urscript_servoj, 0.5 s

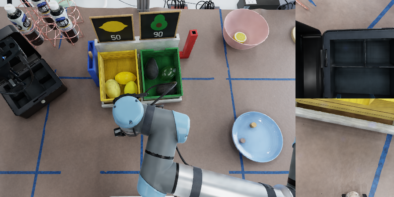R joints 20 -40 83 -91 103 60, 352 29 29, 0 0 -100, 25 -97 0, 29. L joints -55 -103 -99 -100 -118 3, 539 472 109, 9 7 -99, -76 -64 -12, 46. Camera 229 -12 786, 33 -2 -95, -1 -100 2
servoj([0.3571, -0.6914, 1.4485, -1.5849, 1.7953, 1.0396]) # right
rq_move(172) # right
servoj([-0.9530, -1.8008, -1.7345, -1.7468, -2.0635, 0.0509]) # left
rq_move(120) # left

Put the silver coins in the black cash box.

servoj([0.3516, -0.6874, 1.4225, -1.5624, 1.7916, 1.0438]) # right
rq_move(136) # right
rq_move(121) # left
